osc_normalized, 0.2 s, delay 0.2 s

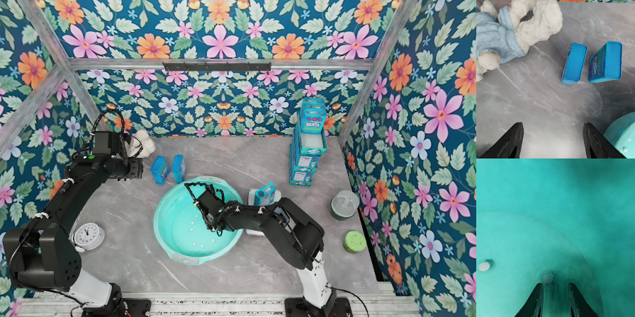R 325 17 24, 52 15 -84, 34 -94 4, 26. L 415 306 195, 57 0 -82, 0 -100 0, 61. Camera -112 -61 905, 63 -1 -78, -1 -100 0

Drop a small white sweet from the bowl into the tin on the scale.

[0.003, 0.005, -0.004, 0.003, 0.006, -0.003, 0.43, 0.000, 0.000, 0.000, 0.000, 0.000, 0.000, -0.29]
